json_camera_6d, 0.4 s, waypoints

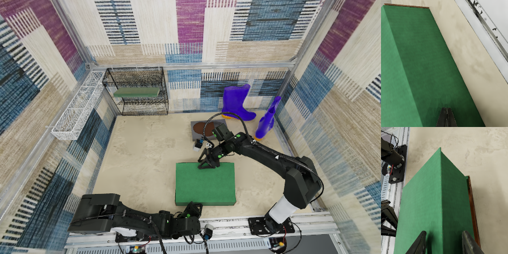R 48 177 777, -73 56 39, 4 -54 84, 39. L 46 375 759, 58 -10 81, -39 83 39, 0. Camera 878, -1 -63 -77
{"right": {"position": [0.048, 0.177, 0.777], "rotation": [-0.680, -0.628, -0.377, 0.038, -0.544, 0.838], "gripper": 0.039}, "left": {"position": [0.046, 0.375, 0.759], "rotation": [0.711, 0.544, -0.445, -0.392, 0.833, 0.391], "gripper": 0.000}}

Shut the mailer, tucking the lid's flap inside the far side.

{"right": {"position": [0.047, 0.179, 0.777], "rotation": [-0.681, -0.635, -0.365, 0.032, -0.524, 0.851], "gripper": 0.038}, "left": {"position": [0.046, 0.374, 0.759], "rotation": [0.712, 0.543, -0.445, -0.391, 0.833, 0.391], "gripper": 0.000}}
